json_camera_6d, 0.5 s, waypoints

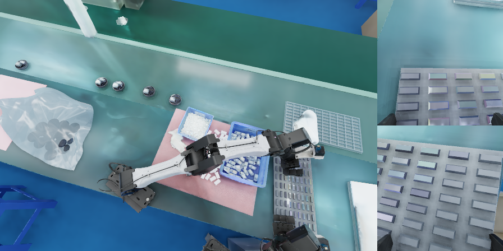R 363 389 677, 57 19 80, 4 97 -26, 95. L 448 154 768, 72 48 51, -20 83 -51, 95. Camera 798, 0 -41 -91
{"right": {"position": [0.363, 0.389, 0.677], "rotation": [0.821, -0.179, -0.543, 0.041, 0.966, -0.256], "gripper": 0.095}, "left": {"position": [0.448, 0.154, 0.768], "rotation": [0.670, -0.267, -0.692, -0.198, 0.835, -0.514], "gripper": 0.095}}

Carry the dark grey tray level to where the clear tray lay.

{"right": {"position": [0.365, 0.398, 0.674], "rotation": [0.826, -0.120, -0.551, -0.002, 0.977, -0.215], "gripper": 0.094}, "left": {"position": [0.430, 0.161, 0.798], "rotation": [0.747, -0.253, -0.615, -0.159, 0.830, -0.534], "gripper": 0.095}}
